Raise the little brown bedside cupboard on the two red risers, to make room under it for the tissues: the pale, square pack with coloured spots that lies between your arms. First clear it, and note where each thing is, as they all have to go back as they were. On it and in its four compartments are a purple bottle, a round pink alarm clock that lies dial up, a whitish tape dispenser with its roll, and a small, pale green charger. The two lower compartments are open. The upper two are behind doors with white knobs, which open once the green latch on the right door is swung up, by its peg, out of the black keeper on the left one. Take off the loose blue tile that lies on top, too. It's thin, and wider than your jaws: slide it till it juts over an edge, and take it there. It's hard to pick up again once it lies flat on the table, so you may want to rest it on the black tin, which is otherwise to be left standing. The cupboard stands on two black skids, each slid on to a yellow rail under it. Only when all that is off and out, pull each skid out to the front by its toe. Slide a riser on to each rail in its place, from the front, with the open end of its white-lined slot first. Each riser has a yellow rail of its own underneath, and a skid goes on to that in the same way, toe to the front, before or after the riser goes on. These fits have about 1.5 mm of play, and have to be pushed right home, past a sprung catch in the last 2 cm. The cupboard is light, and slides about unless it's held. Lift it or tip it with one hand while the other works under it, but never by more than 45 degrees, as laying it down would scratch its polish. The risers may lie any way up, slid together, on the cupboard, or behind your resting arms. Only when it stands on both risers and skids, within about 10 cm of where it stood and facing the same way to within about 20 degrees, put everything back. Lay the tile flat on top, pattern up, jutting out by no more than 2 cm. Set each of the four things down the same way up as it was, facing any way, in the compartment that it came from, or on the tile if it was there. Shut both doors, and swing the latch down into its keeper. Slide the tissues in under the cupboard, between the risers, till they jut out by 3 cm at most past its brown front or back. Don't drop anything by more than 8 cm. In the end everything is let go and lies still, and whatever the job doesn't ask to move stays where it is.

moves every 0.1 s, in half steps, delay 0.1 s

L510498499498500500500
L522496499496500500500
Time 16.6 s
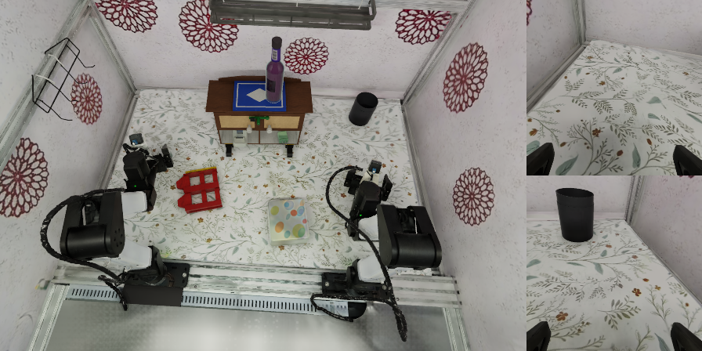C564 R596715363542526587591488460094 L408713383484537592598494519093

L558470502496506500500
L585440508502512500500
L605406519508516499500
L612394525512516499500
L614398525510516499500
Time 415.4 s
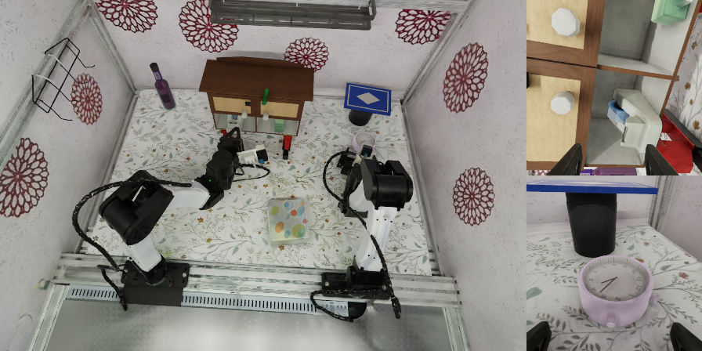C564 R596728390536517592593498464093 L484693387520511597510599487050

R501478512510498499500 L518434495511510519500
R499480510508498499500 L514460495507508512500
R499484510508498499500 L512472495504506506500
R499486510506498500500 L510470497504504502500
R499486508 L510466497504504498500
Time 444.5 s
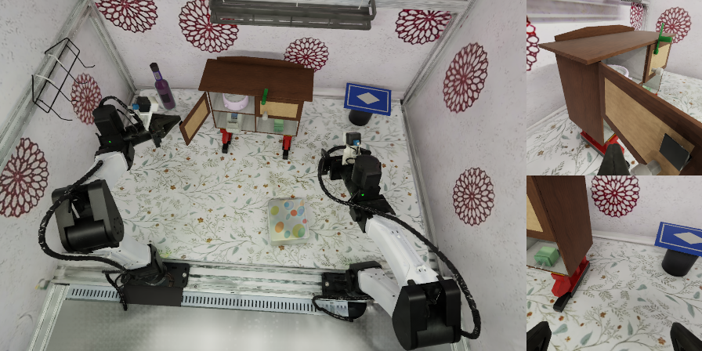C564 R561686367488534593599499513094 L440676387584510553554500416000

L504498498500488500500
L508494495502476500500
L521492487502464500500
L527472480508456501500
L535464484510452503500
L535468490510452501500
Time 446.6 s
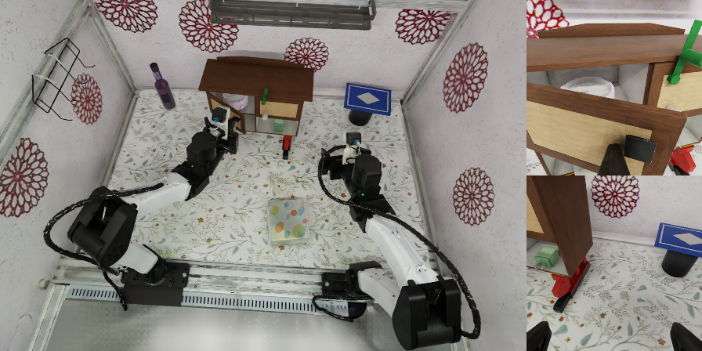C564 R561686367488534593599499513094 L481678389535512593594500465000

L498482524504480500500
L495482522504484500500
L497484520502486498500
L501484520502490498500
L503484520502490498500
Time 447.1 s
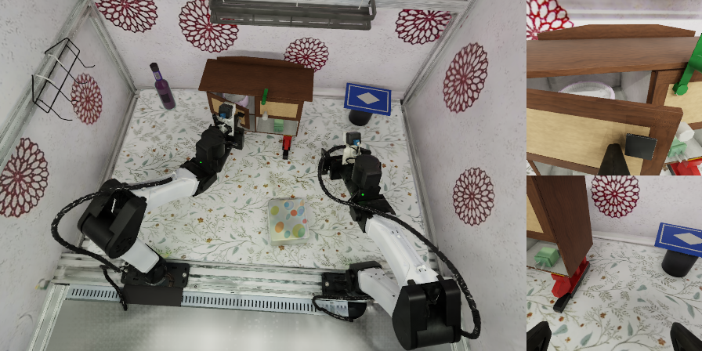C564 R561686367488534593599499513094 L484678392530511595595501470000

L505484518502492500500
L501484514502492500500
L497484510502492500500
L495484508502492500500
L495484508502492500500
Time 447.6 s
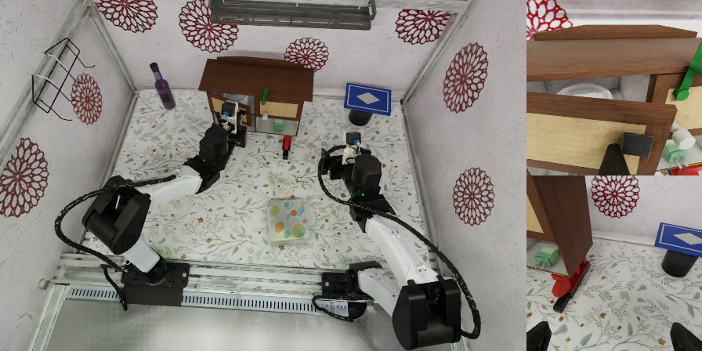C564 R561686367488534593599499513094 L485678393529512595596500471000

L495484508502492500500
L495484508504494500500
L494484506504494500500
L494486504
L496488502
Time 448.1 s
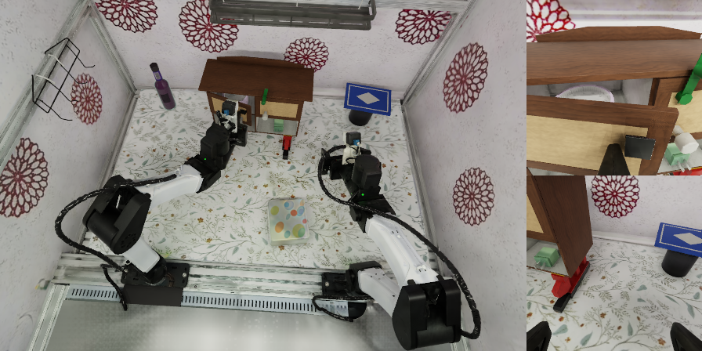C564 R561686367488534593599499513094 L485677394527512596596501473000

L498494500
hold
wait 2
L502498504
L503498508502498500500
L505498518502494500500
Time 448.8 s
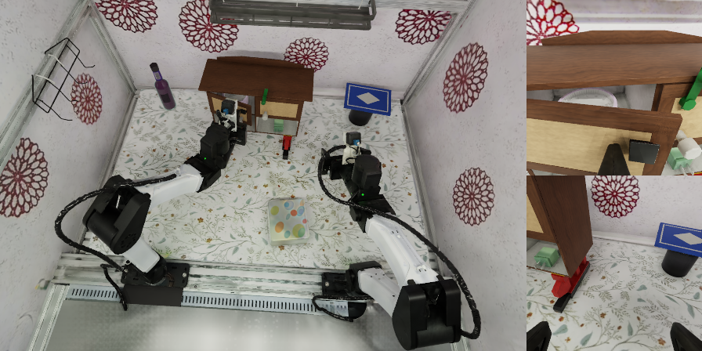C564 R561686367488534593599499513094 L484676394525511596597501475000

L506498528502492498500
L506498532502490498500
L504500530502490498500
L502500526502490498500
L502498524500492498500
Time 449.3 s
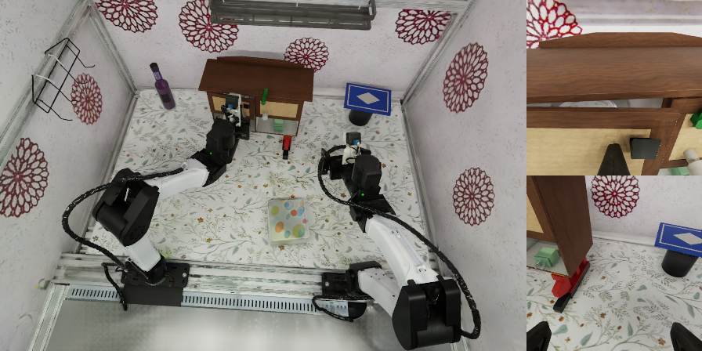C564 R561686367488534593599499513094 L486676399521510597598501479000

L499498520500494498500
L499500516
L497504510
L499504508
L498504506
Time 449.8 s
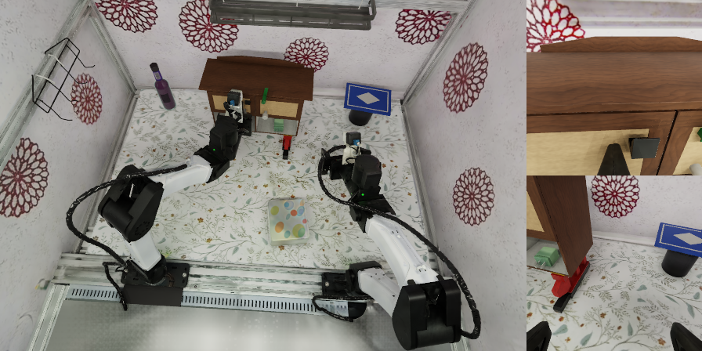C564 R561686367488534593599499513094 L486676402518509598598501482000

L498504506
L496506504
L498504502
L497504492
L497504486
L492504474
L490502465
L487502459
L487494461
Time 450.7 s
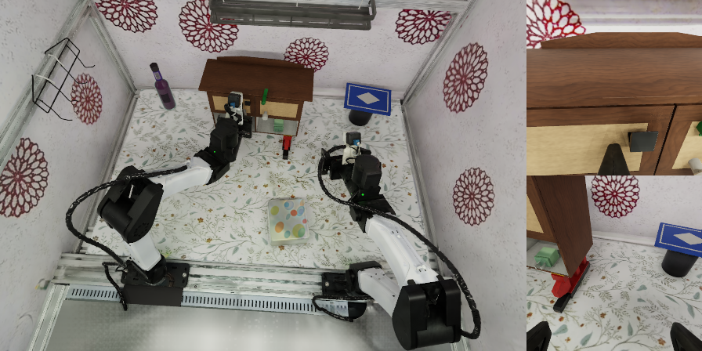C564 R561686367488534593599499513094 L486677400517510598598501482000

L488490465
L490492473
L488496473
L488498471
L488496467
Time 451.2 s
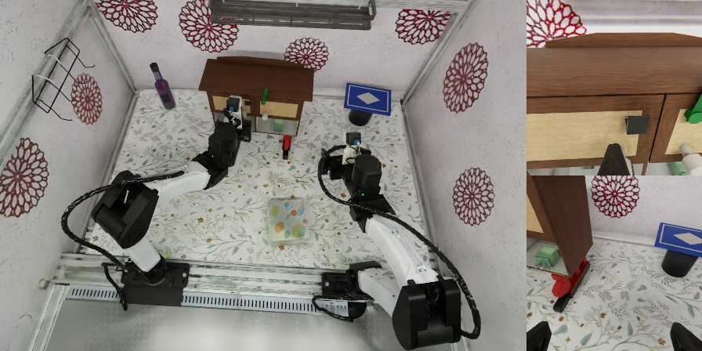C564 R561686367488534593599499513094 L486676396518510598598501482000

L490492471
L490492477
L489496483
L489500485
L491502485
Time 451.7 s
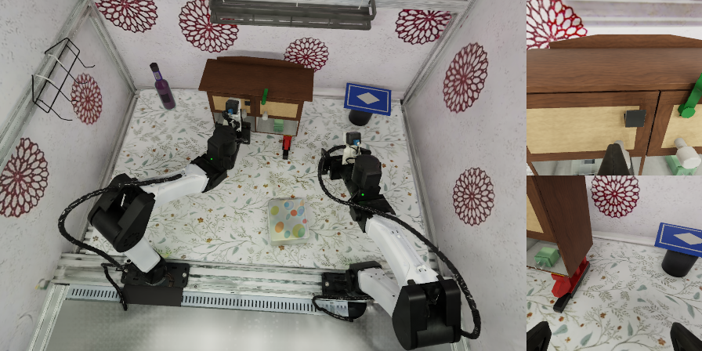C564 R561686367488534593599499513094 L485675394518510598598501482000

L491500485
L493498488
L498496494
hold
L500504498
